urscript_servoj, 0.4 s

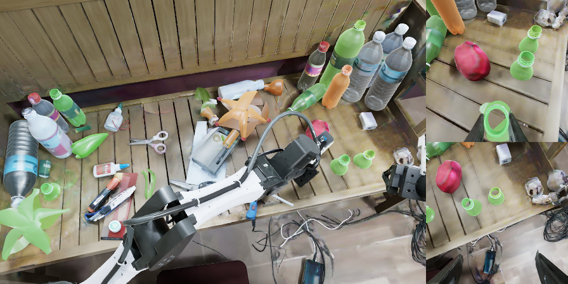R joints -19 81 69 -45 -8 -12, 350 -405 179, 56 -4 -83, -8 -100 0, 79. L joints -52 143 120 -14 -3 0, 424 -215 87, 54 -60 -60, -76 -65 -3, 25. Camera 52 13 797, 49 5 -87, 11 -99 0
servoj([-0.3377, 1.4203, 1.1967, -0.7807, -0.1382, -0.2083]) # right
rq_move(35) # right
servoj([-0.9083, 2.5026, 2.0933, -0.2405, -0.0452, -0.0048]) # left
rq_move(186) # left

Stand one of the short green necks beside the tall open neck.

rq_move(34) # right
servoj([-0.9273, 2.7224, 2.3299, -0.2515, 0.0052, 0.0012]) # left
rq_move(199) # left
